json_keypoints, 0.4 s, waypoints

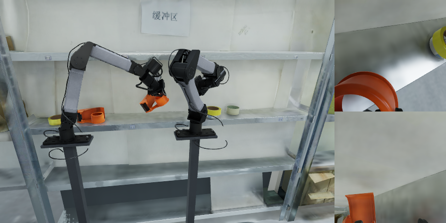R 242 -341 194, 80 49 -35, -2 -57 -82, 51. L 207 -170 169, 49 -59 -64, -40 -81 44, 13. Camera -841 -55 435, 94 -12 -33, -13 -99 0
{"right": {"points": [145.9, -399.1, 236.1, 242.4, -320.6, 223.0, 241.3, -360.9, 164.9]}, "left": {"points": [148.0, -99.1, 245.9, 200.3, -182.9, 175.8, 213.3, -156.2, 161.4]}}

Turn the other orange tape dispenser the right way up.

{"right": {"points": [123.8, -383.7, 241.4, 208.1, -308.4, 187.5, 199.7, -364.6, 143.7]}, "left": {"points": [183.0, -123.3, 181.0, 228.8, -161.9, 76.6, 237.1, -143.2, 75.3]}}
